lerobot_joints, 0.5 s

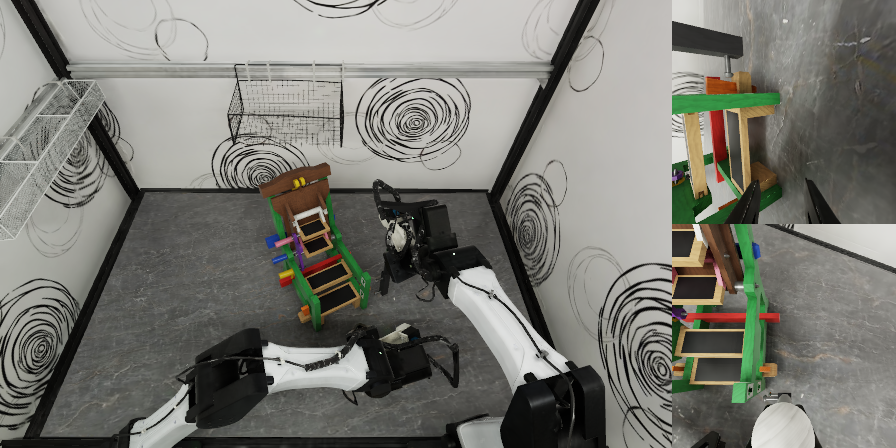R joints 14 79 65 -36 -10 -11, 357 -183 206, 59 32 -74, 48 -88 -1, 12. L joints -77 134 102 -49 -50 0, 243 -121 62, 78 8 -63, -58 -28 -76, 33. Camera -125 -53 897, 64 -1 -77, -1 -100 1
{"right_j1.pos": 13.6, "right_j2.pos": 78.6, "right_j3.pos": 65.0, "right_j4.pos": -35.7, "right_j5.pos": -10.0, "right_j6.pos": -10.7, "right_grip.pos": 13, "left_j1.pos": -76.5, "left_j2.pos": 133.7, "left_j3.pos": 101.7, "left_j4.pos": -48.7, "left_j5.pos": -50.5, "left_j6.pos": -0.1, "left_grip.pos": 35}

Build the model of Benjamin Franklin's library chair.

{"right_j1.pos": 13.9, "right_j2.pos": 77.8, "right_j3.pos": 64.8, "right_j4.pos": -33.5, "right_j5.pos": -9.2, "right_j6.pos": -9.6, "right_grip.pos": 0, "left_j1.pos": -76.5, "left_j2.pos": 133.7, "left_j3.pos": 101.7, "left_j4.pos": -48.7, "left_j5.pos": -50.5, "left_j6.pos": -0.1, "left_grip.pos": 36}
